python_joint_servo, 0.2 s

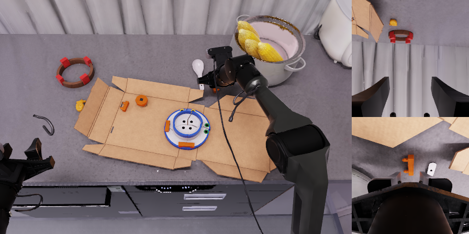R joints 15 127 -108 -1 46 6, 542 -162 45, 49 9 -87, -16 99 1, 33. L joints 7 34 -33 6 28 -7, 231 339 203, 90 16 -40, -18 98 -1, 59. Camera -8 -2 711, 52 -2 -85, -3 -100 0
right.servo_j([0.261, 2.213, -1.883, -0.023, 0.809, 0.097])
right.gripper.move(0.033)
left.servo_j([0.116, 0.597, -0.568, 0.108, 0.486, -0.119])
left.gripper.move(0.059)

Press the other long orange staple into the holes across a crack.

right.servo_j([0.261, 2.241, -1.881, -0.024, 0.781, 0.099])
right.gripper.move(0.034)
left.gripper.move(0.058)
